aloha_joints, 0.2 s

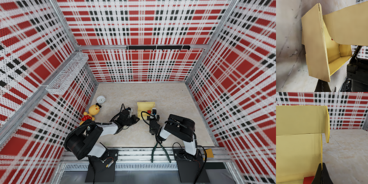R joints 59 119 31 82 65 4, 315 -78 95, 99 -11 -4, -11 -99 3, 2. L joints -34 88 24 27 24 -59, 252 53 48, 38 -74 -56, 3 -59 80, 0. Camera -54 54 799, 64 0 -77, 0 -100 -1
[-0.596, 1.534, 0.412, 0.466, 0.414, -1.024, 0.00, 1.023, 2.074, 0.540, 1.428, 1.130, 0.063, 0.02]

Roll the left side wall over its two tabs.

[-0.568, 1.529, 0.425, 0.438, 0.440, -0.987, 0.00, 1.021, 2.076, 0.535, 1.453, 1.128, 0.063, 0.00]
